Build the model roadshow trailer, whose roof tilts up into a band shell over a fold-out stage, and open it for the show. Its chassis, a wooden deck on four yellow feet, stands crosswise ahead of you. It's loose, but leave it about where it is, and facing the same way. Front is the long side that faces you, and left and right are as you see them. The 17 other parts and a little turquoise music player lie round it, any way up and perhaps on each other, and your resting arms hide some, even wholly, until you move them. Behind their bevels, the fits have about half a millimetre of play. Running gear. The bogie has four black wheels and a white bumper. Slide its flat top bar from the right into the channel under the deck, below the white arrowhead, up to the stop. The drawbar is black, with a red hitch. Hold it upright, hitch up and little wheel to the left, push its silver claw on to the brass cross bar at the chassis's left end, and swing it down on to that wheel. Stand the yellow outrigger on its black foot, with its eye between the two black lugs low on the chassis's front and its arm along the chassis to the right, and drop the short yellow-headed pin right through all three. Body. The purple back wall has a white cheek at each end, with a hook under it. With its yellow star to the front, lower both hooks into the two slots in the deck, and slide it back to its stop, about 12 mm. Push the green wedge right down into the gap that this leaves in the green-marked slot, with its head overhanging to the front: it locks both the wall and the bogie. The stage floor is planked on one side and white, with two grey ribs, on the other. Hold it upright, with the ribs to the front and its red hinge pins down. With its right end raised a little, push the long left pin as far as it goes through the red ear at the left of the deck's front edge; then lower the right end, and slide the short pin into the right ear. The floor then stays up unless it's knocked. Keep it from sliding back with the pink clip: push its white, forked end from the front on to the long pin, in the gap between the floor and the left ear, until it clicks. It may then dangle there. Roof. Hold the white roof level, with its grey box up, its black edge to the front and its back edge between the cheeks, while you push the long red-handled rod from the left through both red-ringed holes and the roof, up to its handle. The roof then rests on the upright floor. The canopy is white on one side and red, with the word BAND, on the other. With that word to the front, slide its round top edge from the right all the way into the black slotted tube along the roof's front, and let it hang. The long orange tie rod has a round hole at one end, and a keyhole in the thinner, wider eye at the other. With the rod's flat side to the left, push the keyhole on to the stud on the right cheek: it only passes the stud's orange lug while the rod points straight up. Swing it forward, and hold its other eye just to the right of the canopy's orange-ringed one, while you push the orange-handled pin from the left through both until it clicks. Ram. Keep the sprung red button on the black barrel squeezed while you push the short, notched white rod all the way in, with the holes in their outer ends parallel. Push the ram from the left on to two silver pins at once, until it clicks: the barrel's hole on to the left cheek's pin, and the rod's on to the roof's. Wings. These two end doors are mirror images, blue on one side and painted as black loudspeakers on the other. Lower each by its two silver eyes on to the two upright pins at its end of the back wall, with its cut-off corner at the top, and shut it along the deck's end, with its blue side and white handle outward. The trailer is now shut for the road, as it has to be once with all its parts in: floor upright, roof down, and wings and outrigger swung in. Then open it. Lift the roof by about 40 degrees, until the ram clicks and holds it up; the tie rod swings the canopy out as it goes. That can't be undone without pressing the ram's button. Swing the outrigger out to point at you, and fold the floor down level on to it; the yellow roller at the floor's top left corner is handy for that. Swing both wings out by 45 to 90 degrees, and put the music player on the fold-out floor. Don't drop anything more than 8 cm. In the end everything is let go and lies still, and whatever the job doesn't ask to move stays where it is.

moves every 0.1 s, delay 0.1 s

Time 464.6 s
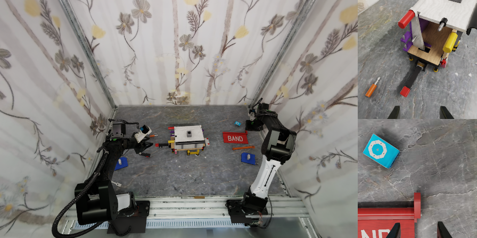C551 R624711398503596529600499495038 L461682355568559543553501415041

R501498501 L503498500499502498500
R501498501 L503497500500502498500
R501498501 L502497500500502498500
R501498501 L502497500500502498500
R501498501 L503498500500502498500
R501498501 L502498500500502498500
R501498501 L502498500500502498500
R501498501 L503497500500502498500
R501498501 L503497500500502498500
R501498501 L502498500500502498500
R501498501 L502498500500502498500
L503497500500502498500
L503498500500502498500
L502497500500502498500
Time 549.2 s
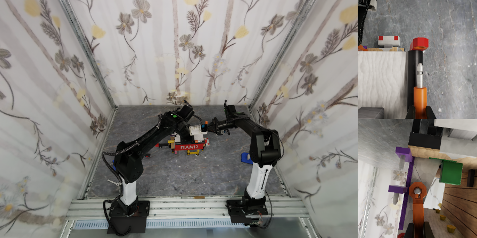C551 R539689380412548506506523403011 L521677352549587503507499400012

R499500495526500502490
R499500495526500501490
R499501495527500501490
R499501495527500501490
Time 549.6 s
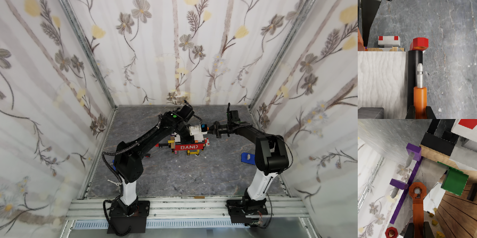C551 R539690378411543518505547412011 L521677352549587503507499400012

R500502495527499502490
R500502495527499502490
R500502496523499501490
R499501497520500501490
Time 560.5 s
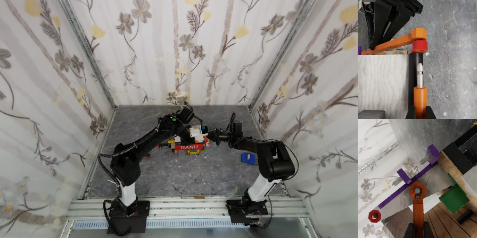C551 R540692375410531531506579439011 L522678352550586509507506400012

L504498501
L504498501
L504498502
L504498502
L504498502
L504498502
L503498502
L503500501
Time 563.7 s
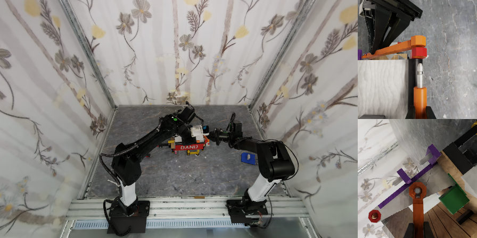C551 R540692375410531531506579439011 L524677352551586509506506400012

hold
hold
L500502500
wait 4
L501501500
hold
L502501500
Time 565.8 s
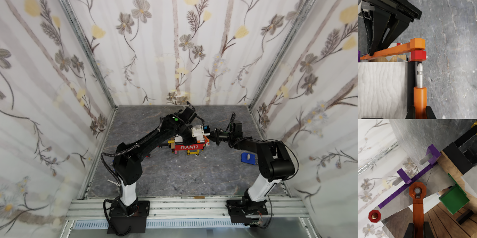C551 R540692375410531531506579439011 L524678352551586508507505400012

L491500500
L492500500
L492500499
L492500499
L492500499
L492500499
L492500499
L493498500
L496495499
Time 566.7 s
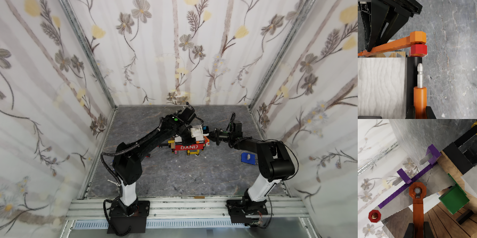C551 R540692375410531531506579439011 L523679352549587507507504400012

L498494499
L499495499
L499496499
L499497499
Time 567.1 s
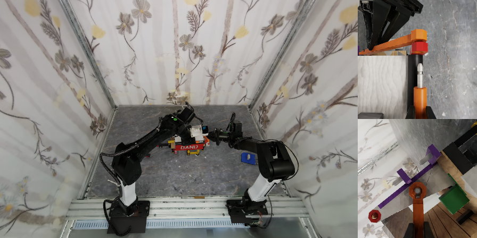C551 R540692375410531531506579439011 L522678352550586508507505400012

L499496499
L499496499
L499496499
L499496499
L499497499
L499497499
L499498499
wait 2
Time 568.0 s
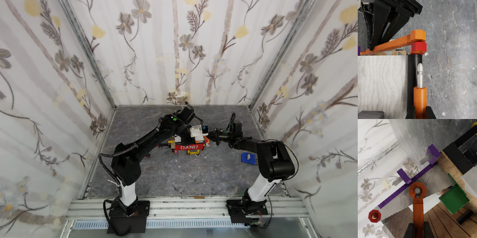C551 R540692375410531531506579439011 L522678352550586508507505400012

hold
L501499500
L503499499
L504499499500500501490
L505499500
L504499501
L505498502
L505498502
L506498502
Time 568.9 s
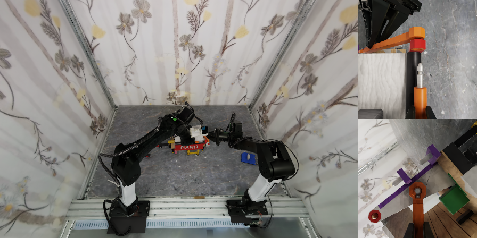C551 R540692375410531531506579439011 L522678352549587508507505400012

L506498502
L506498502
L506499502
L506499502
L505501502
L504503501
L504503501
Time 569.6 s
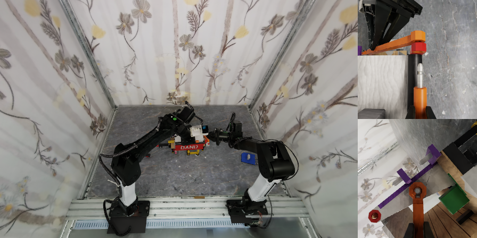C551 R540692375410531531506579439011 L522677352550586509507506400012

L504503501
L504503501
L504503501
L504503501
L504503501
L503504501
L501505501
L500504501
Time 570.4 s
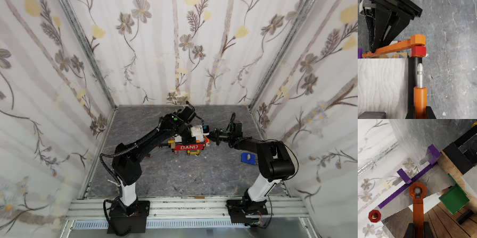C551 R540692375410531531506579439011 L523677352549587508507506400012

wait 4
L501500500
hold
L502500500
L503500501
L504499501
L504499500
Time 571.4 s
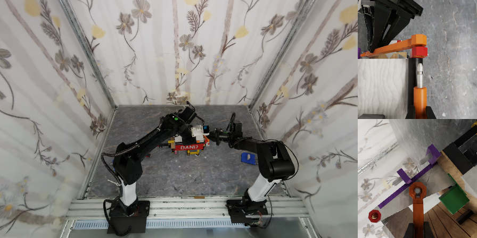C551 R540692375410531531506579439011 L524678352549587508507506400012

L504499500
L504500499
L504500500
L503500500
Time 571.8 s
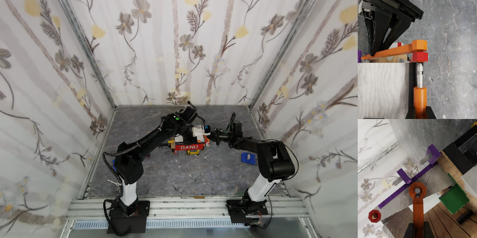C551 R540692375410531531506579439011 L525677352549587508507506400012

L503499501
L503499500
L503500500
hold
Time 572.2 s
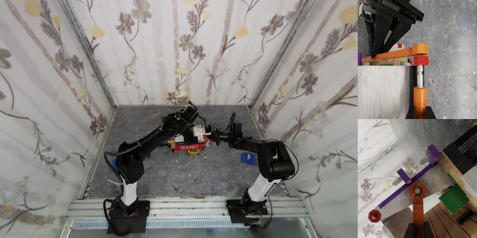C551 R540692375410531531506579439011 L526677353549587508507506400012

hold
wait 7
R499500499 L502500500
R498500499500501499490 L503500500
L503500500
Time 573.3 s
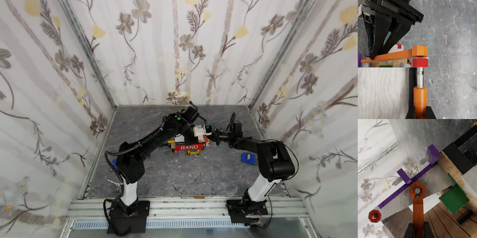C551 R540692375410531531506579439011 L527677353549587508507506400012

L503499500
L503499501
L503499500
L504500500
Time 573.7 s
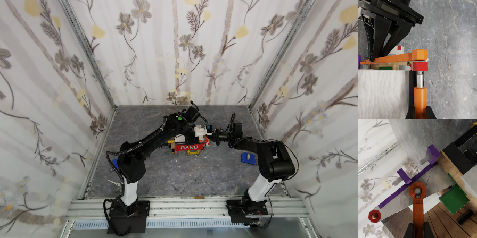C551 R540692375410531531506579439011 L528677353549587508507506400012

L504500500
L503499501
L503499501
hold
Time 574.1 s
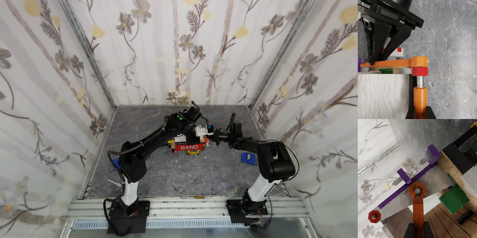C551 R540692375411532532506579439011 L529677353549587508507506400012

hold
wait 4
L502499500
R500501499500501499490 L503500500
L504500500
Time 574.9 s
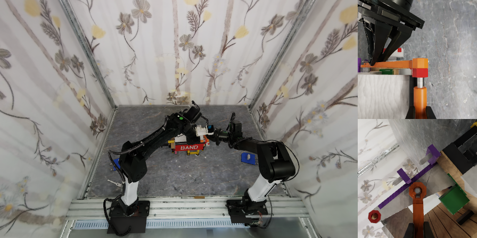C551 R540692375411532532506579439011 L529677353549587508507506400012

L504500500
L504500500
L505500501
L506500501
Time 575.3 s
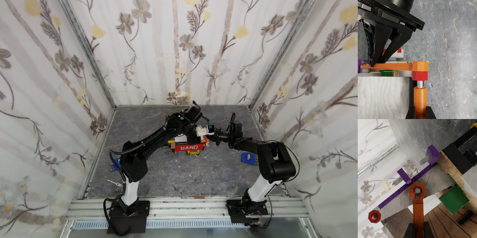C551 R540692375411532533506579439011 L530677353548587508507505400012

L506500501
L505500501
L505500501
L505499501
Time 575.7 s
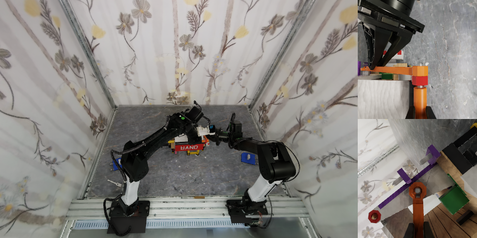C551 R540692375411532533506579439011 L531677353548587508507505400012

L504499501
L503500500
L502500500
L502500500
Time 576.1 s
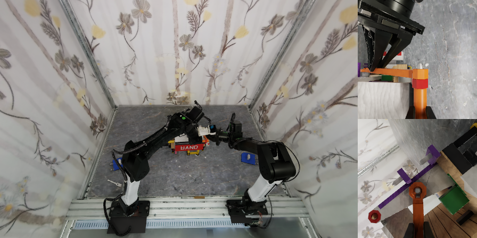C551 R540692375411532533506579439011 L531677353548587508507505400012

L502500501
L502499501
L502499500
L502500500
L502500500
L502500500
L502500501
L502499501
L502500501
L502500500
L502500501
L502500501
L502499500
L502500500
L502500501
L502500501
L502499501
L502499501
L502500501
L502500501
L502499500
L502500501
L502500501500500499525
L502500500500500499525
L500498501500500500520
L498496501
L493490501
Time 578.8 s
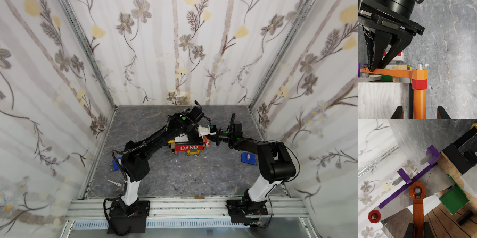C551 R540692375411532533506579439011 L532677353549587508507505400036

L487486499
L484482498
L483479497
L485482497
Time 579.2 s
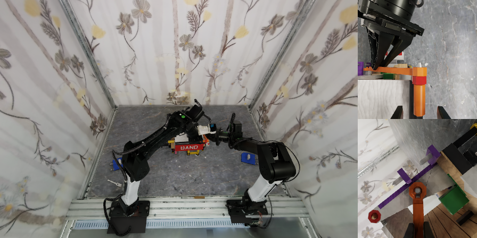C551 R540692375411532533506579439011 L531674353548587508508505400036

L488487497
L491491496
L492490497
L493490498
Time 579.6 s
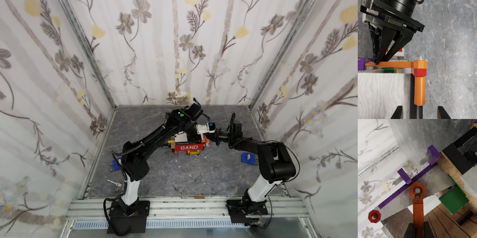C551 R540692375411532533506579439011 L529673353547588508508504400036

L493489498
L494489498
L494489498
L494489499
L494489499
L494489499
L494489499
L494489499
L494489499
L494489499
L495489498
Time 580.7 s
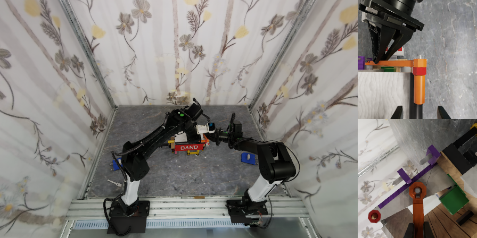C551 R540692375411532533506579439011 L528673353547588507508504400036

L497490497
L499494497
L500498498
hold
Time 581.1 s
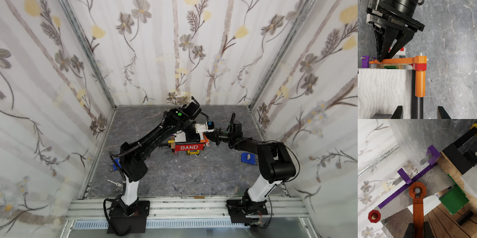C551 R540692375411532533506579439011 L527670352548587509508506400036

hold
R499500501500500500529
R500500501500500500529
R500499501501500500522
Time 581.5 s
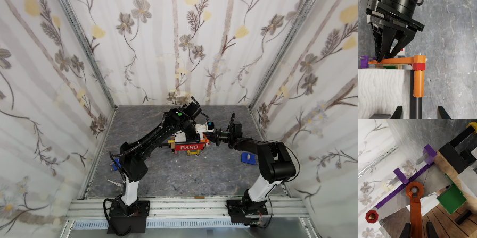C551 R539694373411534531506577436028 L527670352548587508507505400036

R503492509506501500500
R503491510507501500500
R503491510507501500500
R506491510507502500500
R509490509507502500500
R515488507507502500500
R519486505507502500500
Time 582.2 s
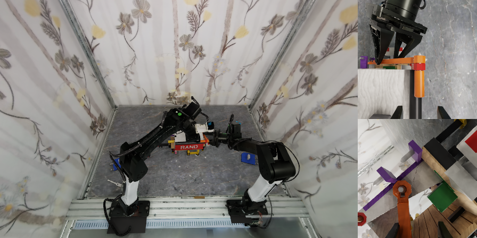C551 R539695372411534530507575434039 L527670352548587508507505400036

R521485503507501500500
R518486504508501500500
R515486505509501499500
R513483508511501499500
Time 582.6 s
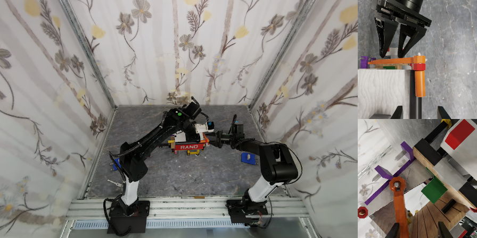C551 R543695370411535528506571430039 L527670352548587508507505400036

R514478511514501499500
R516475512515501499500
R516475513516501499500
R514476514516501499500
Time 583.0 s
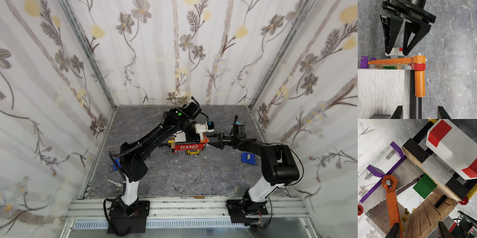C551 R545695367411537527506569428039 L527670352548587508507505400036

R510477515516501499500
R508477516516501499500
R508477517516501499500
R508477518517502499500
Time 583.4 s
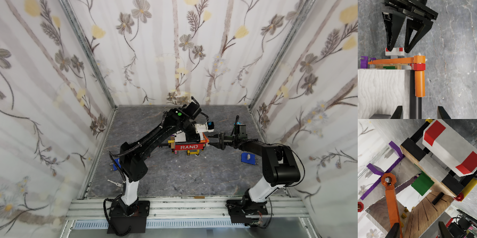C551 R546696367411537526507569428039 L527670352548587508507505400036

R508477518517502499500
R508476519517502499500
R508476519517502499500
R508477519517502499500
R508477519517502499500
R508477519517502499500
R508477519517502499500
R508477519517502499500
R506478518516501499500
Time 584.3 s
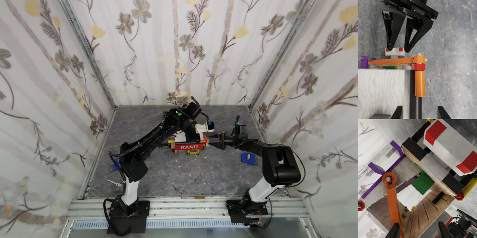C551 R547695367411536527507570429039 L527670352548587508507505400036

R504481515514501500500
R502486512510500500500
R501490509507500500500
R501492508506500500500
